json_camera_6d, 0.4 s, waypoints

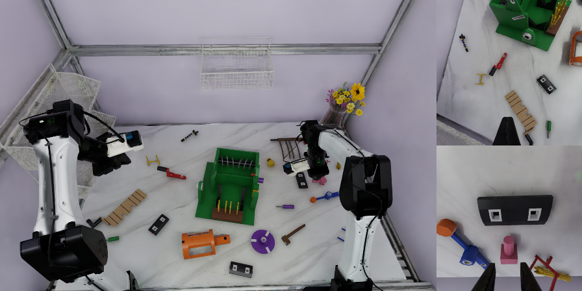R 374 113 972, 26 61 75, -2 -77 64, 25. L -264 44 721, 41 28 87, 29 86 -41, 0. Camera 878, 0 -64 -77
{"right": {"position": [0.374, 0.113, 0.972], "rotation": [-0.965, 0.182, 0.191, -0.019, -0.769, 0.639], "gripper": 0.025}, "left": {"position": [-0.264, 0.044, 0.721], "rotation": [0.864, -0.420, -0.278, 0.288, 0.865, -0.412], "gripper": 0.000}}

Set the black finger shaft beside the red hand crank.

{"right": {"position": [0.367, 0.120, 0.962], "rotation": [-0.973, 0.193, 0.129, -0.064, -0.759, 0.648], "gripper": 0.025}, "left": {"position": [-0.265, 0.037, 0.734], "rotation": [0.868, -0.444, -0.222, 0.337, 0.856, -0.393], "gripper": 0.026}}
